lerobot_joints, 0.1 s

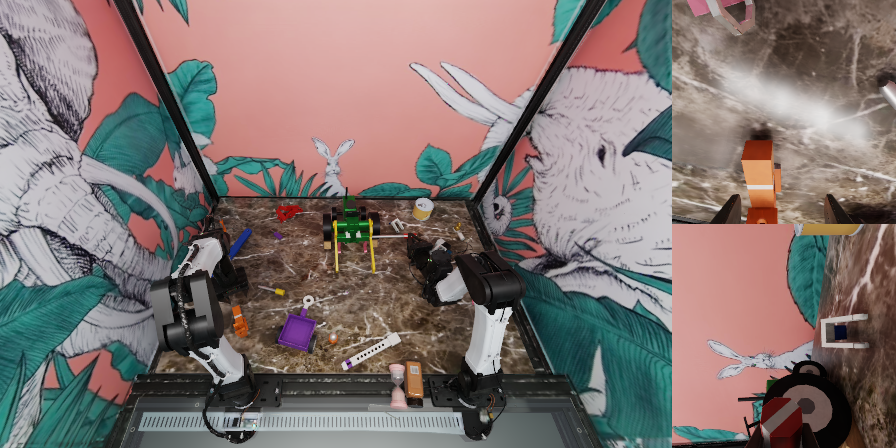R joints 10 118 36 78 -4 90, 470 -215 90, 97 23 -9, -9 0 -100, 17. L joints 15 96 67 -70 2 -11, 246 365 69, -16 -8 -98, 44 -90 0, 46. Camera -118 71 880, 63 -2 -77, 0 -100 2
{"right_j1.pos": 9.6, "right_j2.pos": 118.4, "right_j3.pos": 35.9, "right_j4.pos": 77.7, "right_j5.pos": -4.3, "right_j6.pos": 90.3, "right_grip.pos": 19, "left_j1.pos": 15.4, "left_j2.pos": 96.3, "left_j3.pos": 67.0, "left_j4.pos": -69.9, "left_j5.pos": 1.7, "left_j6.pos": -10.7, "left_grip.pos": 50}

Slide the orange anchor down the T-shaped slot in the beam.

{"right_j1.pos": 9.6, "right_j2.pos": 118.4, "right_j3.pos": 35.9, "right_j4.pos": 77.7, "right_j5.pos": -4.3, "right_j6.pos": 90.3, "right_grip.pos": 0, "left_j1.pos": 17.5, "left_j2.pos": 97.6, "left_j3.pos": 67.8, "left_j4.pos": -72.8, "left_j5.pos": 1.9, "left_j6.pos": -7.9, "left_grip.pos": 51}
